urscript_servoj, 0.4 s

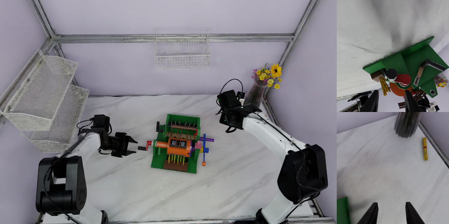R joints 18 97 80 -45 30 36, 416 -253 178, 55 -35 -76, -45 -89 8, 36. L joints 2 92 57 -37 41 -75, 327 201 101, 24 -66 -71, 88 -17 45, 37. Camera -116 60 878, 64 -2 -77, -2 -100 0
servoj([0.3184, 1.6860, 1.4039, -0.7791, 0.5190, 0.6199]) # right
rq_move(159) # right
servoj([0.0342, 1.6080, 0.9909, -0.6515, 0.7199, -1.3107]) # left
rq_move(156) # left

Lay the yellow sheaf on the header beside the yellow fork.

servoj([0.1439, 1.7496, 1.3571, -0.6585, 0.3786, 0.4883]) # right
rq_move(158) # right
rq_move(153) # left
